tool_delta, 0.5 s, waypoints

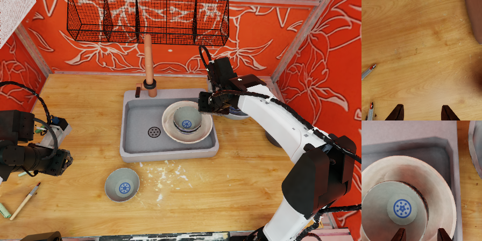R 125 556 431, -18 89 42, 98 17 5, 32. L -315 572 229, 8 93 37, 98 0 -21, 39. Camera 717, 5 83 56, 100 -7 0

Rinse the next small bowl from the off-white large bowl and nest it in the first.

R490503525500497500501 L500500500500500500499
